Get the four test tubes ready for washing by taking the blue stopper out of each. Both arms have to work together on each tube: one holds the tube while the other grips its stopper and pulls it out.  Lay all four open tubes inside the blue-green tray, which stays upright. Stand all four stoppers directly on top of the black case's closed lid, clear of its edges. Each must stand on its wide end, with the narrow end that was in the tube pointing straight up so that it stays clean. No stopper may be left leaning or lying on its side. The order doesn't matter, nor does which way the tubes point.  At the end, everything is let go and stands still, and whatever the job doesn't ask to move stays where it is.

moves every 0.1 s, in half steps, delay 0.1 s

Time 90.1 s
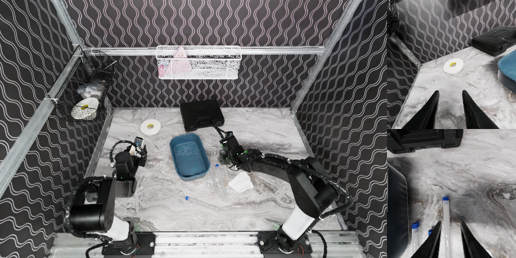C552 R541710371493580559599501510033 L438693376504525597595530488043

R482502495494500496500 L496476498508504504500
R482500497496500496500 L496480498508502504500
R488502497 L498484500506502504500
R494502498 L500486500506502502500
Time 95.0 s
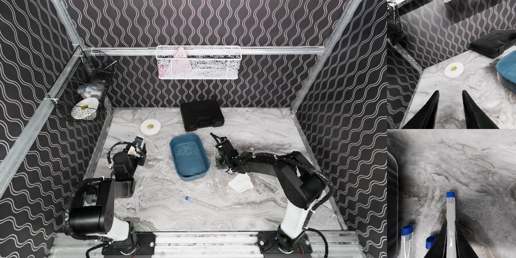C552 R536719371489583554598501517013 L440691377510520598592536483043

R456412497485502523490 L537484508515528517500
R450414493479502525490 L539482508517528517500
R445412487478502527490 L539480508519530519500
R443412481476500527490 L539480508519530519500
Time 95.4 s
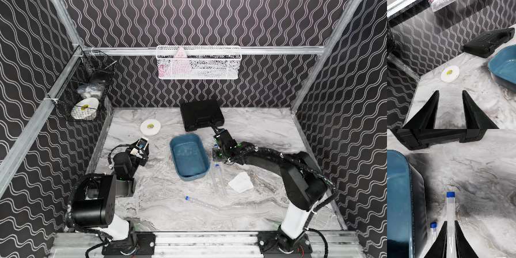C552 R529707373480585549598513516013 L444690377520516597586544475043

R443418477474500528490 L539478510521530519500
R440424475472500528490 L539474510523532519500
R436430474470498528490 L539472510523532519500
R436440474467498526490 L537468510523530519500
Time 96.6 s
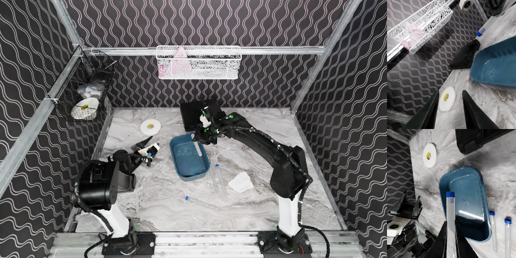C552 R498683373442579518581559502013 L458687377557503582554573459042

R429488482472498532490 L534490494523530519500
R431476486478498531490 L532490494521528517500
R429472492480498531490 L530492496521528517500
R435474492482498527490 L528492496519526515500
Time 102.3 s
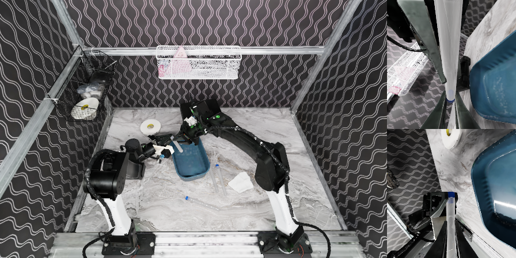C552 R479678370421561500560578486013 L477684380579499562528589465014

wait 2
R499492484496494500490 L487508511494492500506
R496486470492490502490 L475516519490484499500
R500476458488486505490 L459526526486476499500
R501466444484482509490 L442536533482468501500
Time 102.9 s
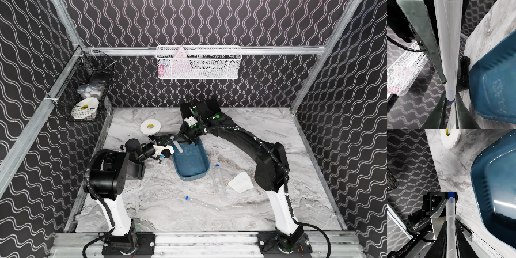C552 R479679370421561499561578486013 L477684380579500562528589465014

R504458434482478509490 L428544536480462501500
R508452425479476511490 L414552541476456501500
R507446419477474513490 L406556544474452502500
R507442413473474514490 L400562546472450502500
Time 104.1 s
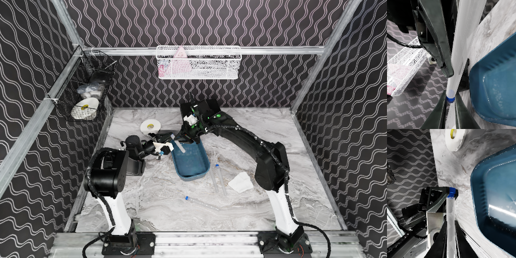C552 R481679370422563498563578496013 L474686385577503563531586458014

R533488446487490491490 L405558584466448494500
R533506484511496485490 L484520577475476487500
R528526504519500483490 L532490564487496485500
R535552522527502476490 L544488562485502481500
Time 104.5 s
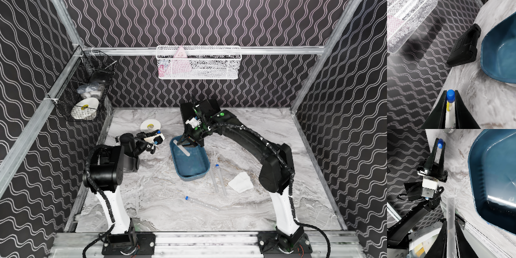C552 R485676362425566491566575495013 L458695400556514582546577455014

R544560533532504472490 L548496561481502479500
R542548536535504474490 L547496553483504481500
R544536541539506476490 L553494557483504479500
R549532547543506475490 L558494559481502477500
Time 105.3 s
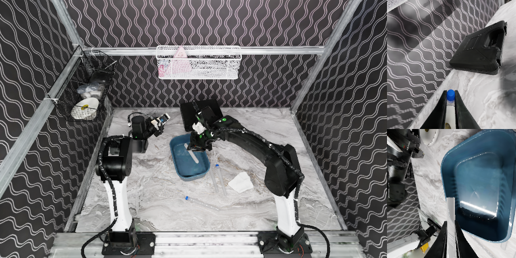C552 R497689366443582507582556511013 L464695423551522583564556447014

R519520547541504474490 L567494550481502477500
R507516546544504471490 L569494552479500475500
R500512540539504476490 L563492542485502479500
R494514540541504474490 L571492542483500477500
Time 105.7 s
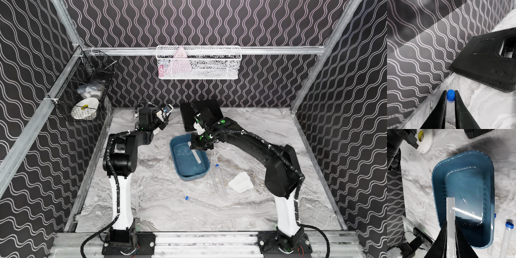C552 R498692368453586519588544519013 L469695433548526584572543445014

R493520547542504469490 L577494546479498475500
R487530555548506465490 L585492557476496473500
R481540557550506461490 L591492557474494471500
R485568557550506461490 L591502545472492470500
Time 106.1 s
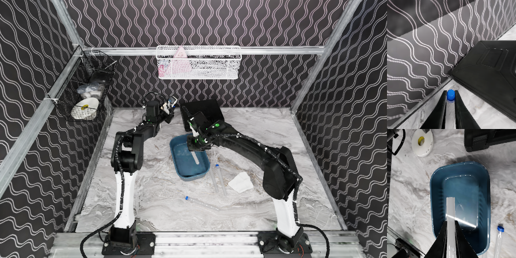C552 R496693370464587532592528527013 L476695444545531584580529447014

R493588556548508459490 L586512539470492470500
R505596554542508465490 L580522525472492474500
R511596549534510472490 L571524518477494477500
R513582543527510480490 L562518506483498481500
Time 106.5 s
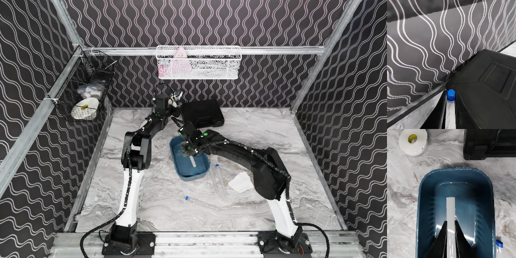C552 R495705373477586545595509531013 L483698451542537583587511451014

R506568538523508489490 L558514503489502485500
R502556532520508493490 L554508501495504486500
R502554526518506493490 L554502501499506488500
R501552524514506493490 L556498499503508490500
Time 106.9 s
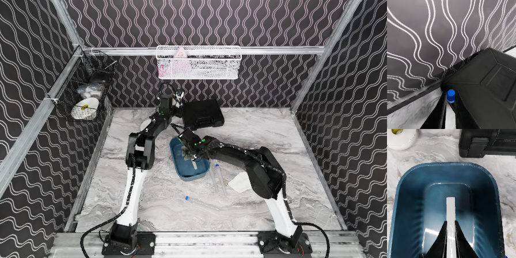C552 R496711376480584550595504531013 L485703452539543582590503456014

R503548520512506493490 L556490497506510492500
R503546518512506493490 L554488497508512492500
R505546516510508493490 L554494497508512494500
R507548516510508493490 L552498495508512494500
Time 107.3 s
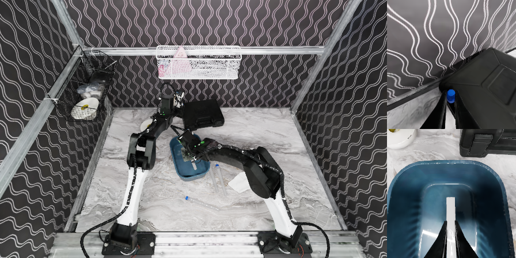C552 R495714377480584551595503531013 L485704453538543582590501457014

R507552516510508493490 L552502495508512494500
R507550514508506494490 L552502495508514496500
R507542514508506494490 L552502493508514496500
R507536514508506494490 L552502493506514496500
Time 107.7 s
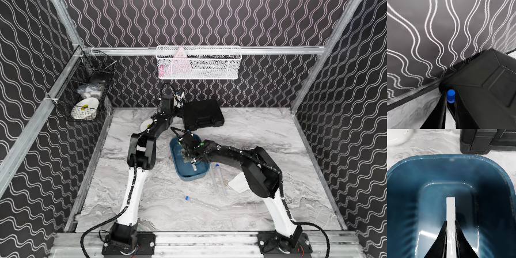C552 R495716377481584551595503531013 L486704453538542582591500458014

R507532514508506494490 L552502491506514496500
R507534512508506494490 L552502491506514496500
R507534512508508494490 L552502491506514496500
R509530510508506494490 L546504491506512498500
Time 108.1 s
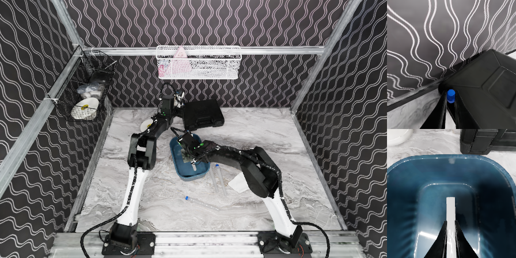C552 R495718377482583553595502530013 L487704453539541583590501457014

R506518508506504496490 L536504492504512498500
R502502506 L520504495500508498500
R498496506 L504504498
L496504498
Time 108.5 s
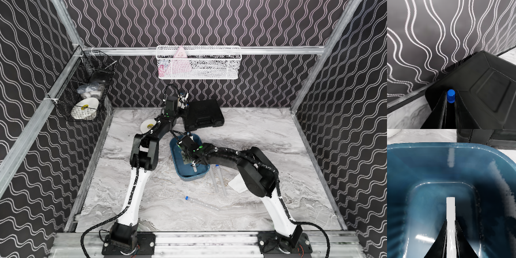C552 R496721378484582555596499529013 L493704452543539582588500453014

L494502500
L496502500
L496502500
hold
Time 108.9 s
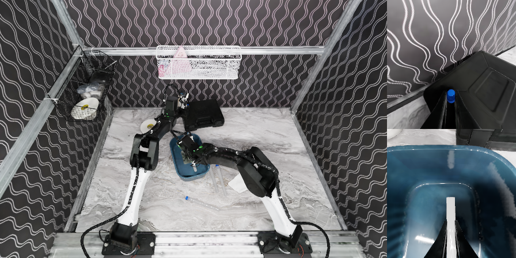C552 R496721378485582555596499529013 L493704452544539581588500453014

L498502498
L498502498
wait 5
R500498498498500502514 L498502500500500500521
R500498498498500502514 L498502500500500500521
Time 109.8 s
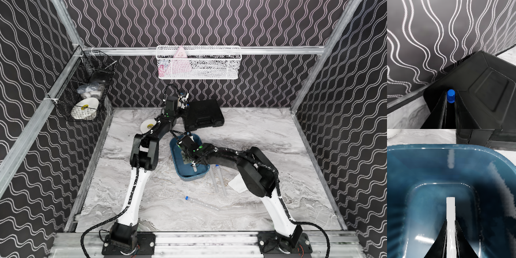C552 R496721378485582555596499529014 L493704452544539581588500452022

R500498498498500502512 L496502500500498502513
L494502502
L494502502
L496502500
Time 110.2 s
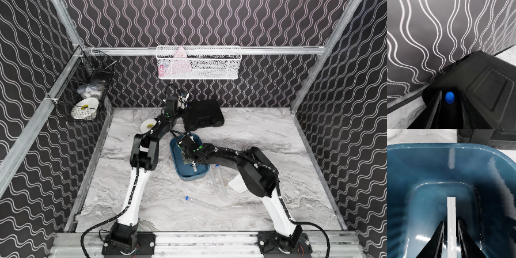C552 R496721378484582555596499529025 L493704452545539580587499452034

R503472486 L492494494
R506446470 L489488487
R506440468 L487486485
R510418459 L485480481
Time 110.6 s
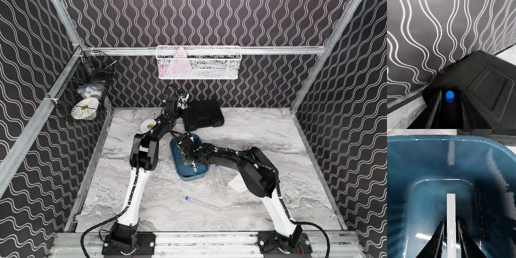C552 R496719375485583553596499529025 L493704451544539581588501452034

R515408455 L485472479
R523418455 L483468479
R535424448 L481460479
R547432443504506498500 L481454481
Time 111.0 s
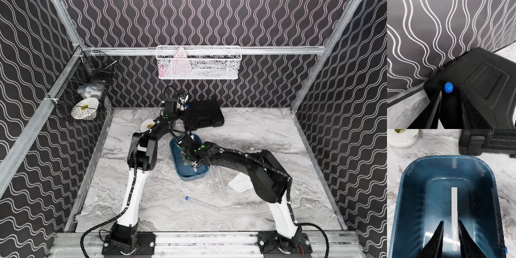C552 R497707369482582554595501530025 L492704447544541580588501452034

R553442445502506496500 L481450483
R561450448504506498500 L483442485506500496500
R571460452504506498500 L483436487508500496500
R575472454504506498500 L483434489508500496500
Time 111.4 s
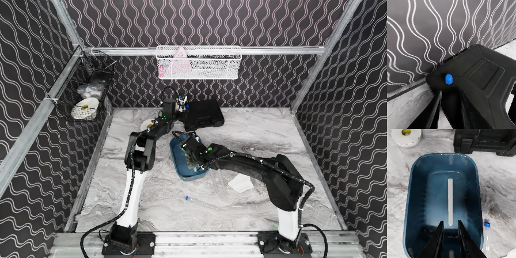C552 R505701360484583553596500529025 L490704444543544579588500452034

R576480458504506498500 L485426491510500495500
R578486459506504500500 L488420493512500495500
R574490466506504500500 L492416494514500495500
R574494470508504502500 L492412494516502495500
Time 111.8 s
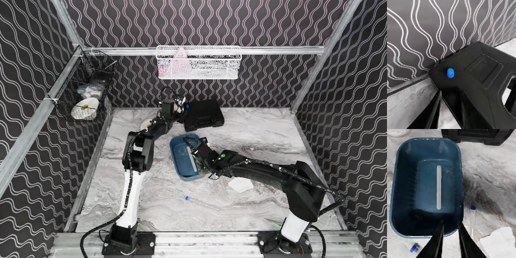C552 R517701351486584552596498528025 L488704442542546578588499453034

R573494476508506504500 L494406496516502493500
R571498478508504504500 L494400498518502493500
R571506478508506504500 L494398498520502493500
R569514476508506506500 L496396498520502493500
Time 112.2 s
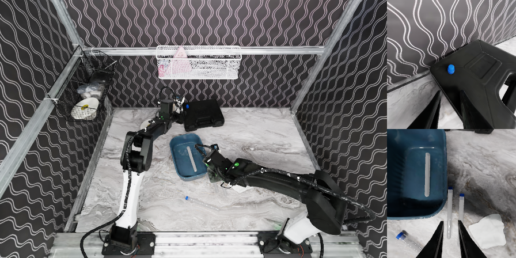C552 R528702345487584552596499527025 L486703440541548577589499454034

R557514479508504504500 L498400500520502493500
R519520489508504504500 L498398500522502493500
R486520501508504506500 L498400500522502493500
R478522505508506504500 L498404500522502493500
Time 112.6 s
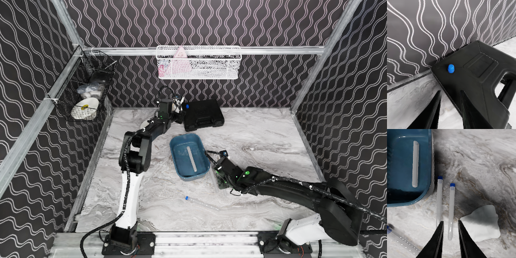C552 R533706342486584553597499525025 L486701438541548577589498454034

R474524504506506502500 L498400504522502493500
R476518505506508502500 L498402506522502493500
R479510509508508502500 L498402508522504493500
R479502511508506502500 L498404506522504493500
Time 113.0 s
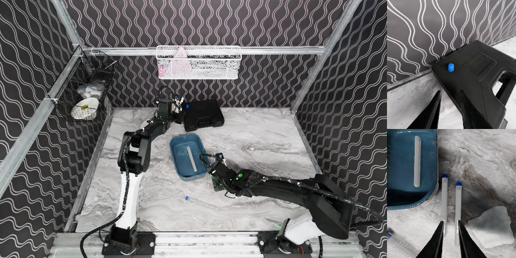C552 R530711340488584552597499525025 L485700438541548577589499454034

R481492515510506503500 L500406506522504493500
R481486519508506504500 L502406506522504493500
R483486521508504504500 L504408506522504493500
R483488523508504502500 L504408506522504493500
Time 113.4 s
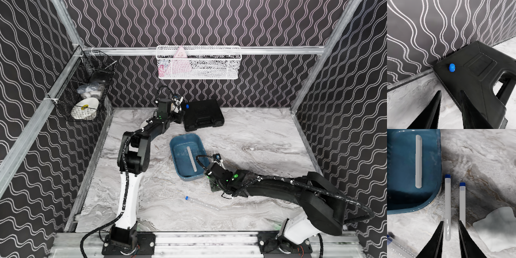C552 R527711342488584554597499523025 L485700438541548578589499454034

R487490521506504502500 L504410506522504493500
R491490517506504502500 L504414508520504493500
R497490514506504502500 L502436508516502495500
R501492512506504500500 L500470506510500497500
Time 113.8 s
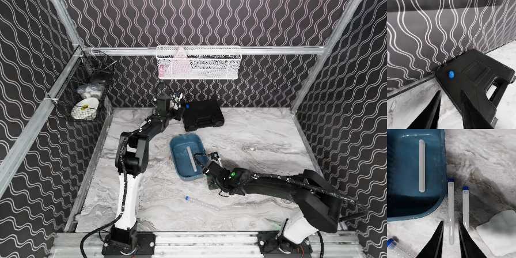C552 R525711343488583554597500523025 L485689438543541580588500453034

R501492510506502500500 L502496504
R501492510506502500500 L500506502
R501492510506504500500 L500510502
R501492510506502502500 L500510500
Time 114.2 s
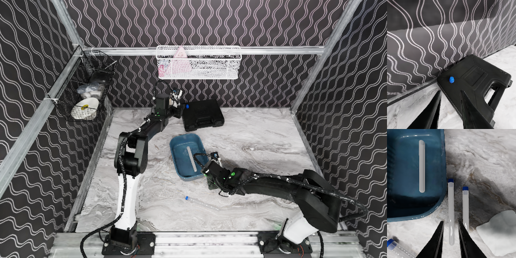C552 R525711343488583554597499523025 L485687438544538581588501453034

R498494508 L500512500
R498496504 L500510500
L500510500
L500510500
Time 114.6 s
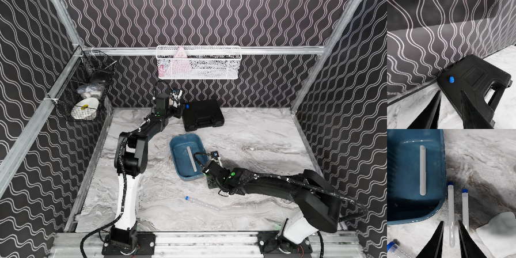C552 R525710344488582556598499522025 L485687438544538581588501453034

L500510500
L500510500
L500510500
L500510500
L500510500
L500510500
L500510500
L502510500
L502508500
L502508500
L500508500
L500508500
L500506500
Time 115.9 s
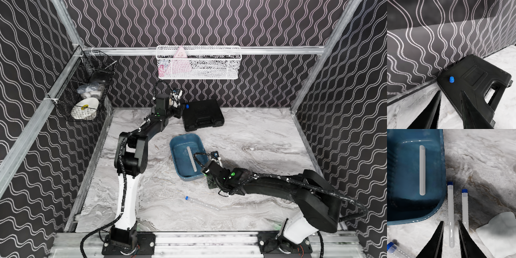C552 R525710344488582556598499522025 L485688439544539581588500453034

hold
hold
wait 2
R500516500500500500507
R500530500500500500507
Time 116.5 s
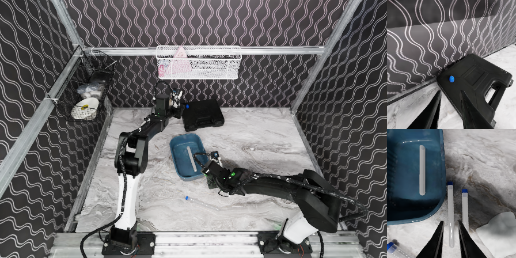C552 R525711344488582556598499522028 L485688439544539581588500453034

R500536502
R496538502
R494538504
R496538502
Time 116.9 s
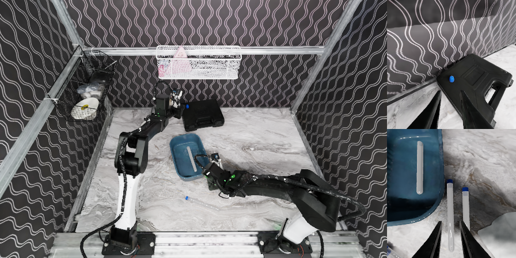C552 R525715344487581557598500522032 L485688439544539581588500453034

R496534502
R496528502
R496526502498498498500
R498528502
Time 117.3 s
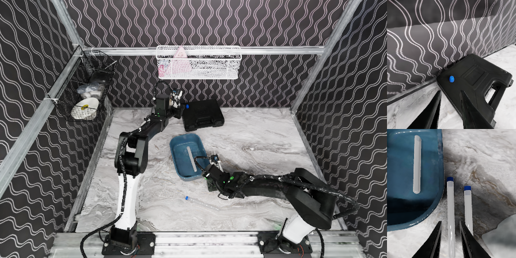C552 R525717344487581557598500522032 L485688439544539581588500453034

R500532500
R500530500
R500524498
R498518500
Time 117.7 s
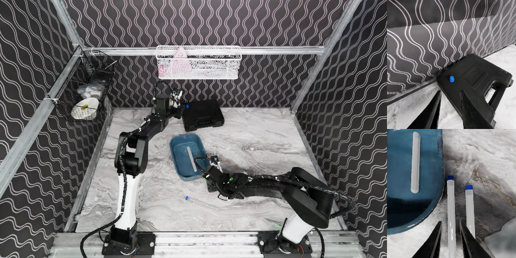C552 R525719344487581557597500522032 L485688439544539581588500453034

R500518498
R500518498
R500518498
R502516498
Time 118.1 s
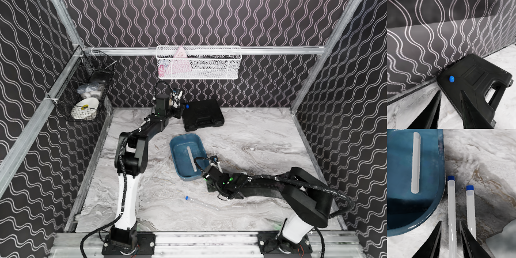C552 R524720344487581557597500523032 L485688439544539581588500453034

R500508498
hold
hold
hold
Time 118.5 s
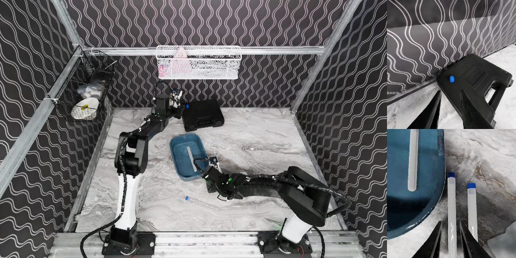C552 R524721344487582556597499523032 L485688439544539581588500453034

R500500502500500500469 L500500500500502500507
R500500502500500500469 L500500500500502500507
R500500502500500500488
R500500500500500500489
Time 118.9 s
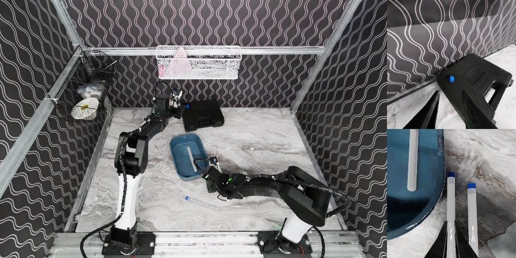C552 R525721344487582556597499523012 L485688438544539581588500453041

R500500500500500500489
R500500500500500500489
R498486506494504508490 L503496480510508503500
R499472514489508519490 L506494460522516507500
R501452522484512527490 L508486435533524510500
R503434524480512533490 L510444429549530509500
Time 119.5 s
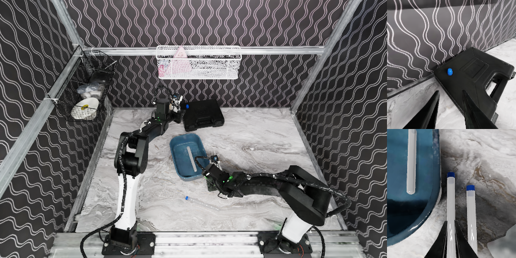C552 R526720346485584553598505520012 L485700432545544578586502449041

R502420526480514537490 L510394429563534508500
R502414526480512541490 L508372429572536506500
R499438512484508529490 L505380454560528503500
R498442508484506527490 L503398448556526505500
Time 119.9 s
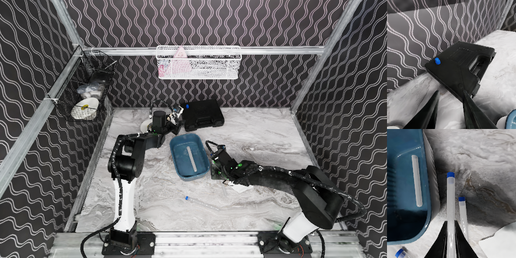C552 R528710353475584548597523511012 L485697420556531577577517438041

R496438508482508529490 L502412436554528507500
R494440508486506527490 L500426438546524505500
R491428517486510531490 L502422434548526505500
R485424517484510533490 L504418430554528507500
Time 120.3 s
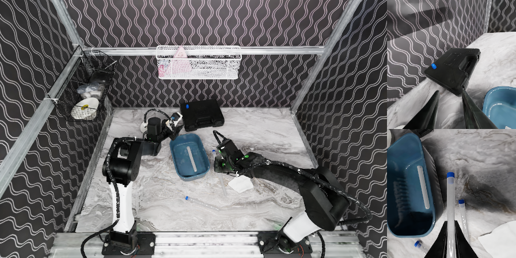C552 R528704355468585542594533505012 L485694411563522575569529433041

R471416520482512537490 L505422418557532509500
R463414522480514539490 L507422421561536510500
R449420517476514539490 L512424433563536510500
R441430513474512538490 L516428439563536510500
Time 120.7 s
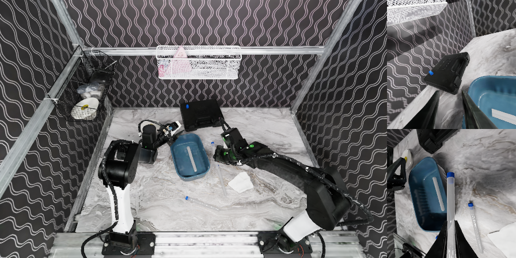C552 R523691361456580540587550496012 L485692400573511568557545431041

R436440510472512536490 L521432445561536512500
R436442508472514536490 L523442449559536513500
R436442506474514534490 L523454455555536513500
R440444505476512531490 L522468459551534513500
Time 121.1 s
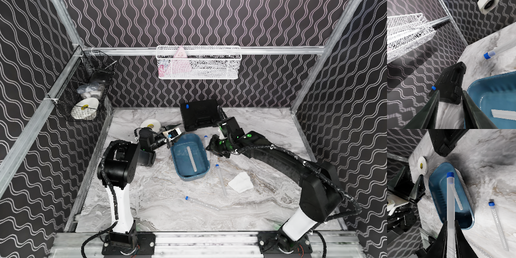C552 R514683365445576534577562485012 L489685393583499556543565437041

R456458501481508523490 L514480469537526510500
R462462494483506521490 L514482473537524510500
R463466492485506519490 L515476475537524510500
R466464494487506517490 L513478477535522508500
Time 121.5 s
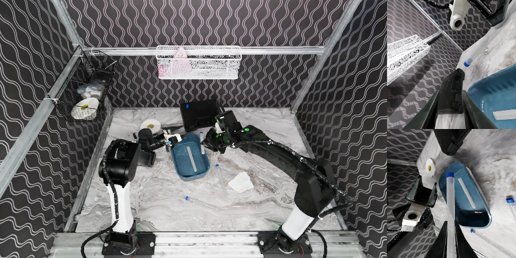C552 R510678367439573532569568476012 L491684389590495544532577444041

R466464494489504517490 L513480475531520508500
R469466492491502515490 L511484477526518506500
R473468492491502515490 L511486477522516507500
R475472491493502512490 L511486481520514505500
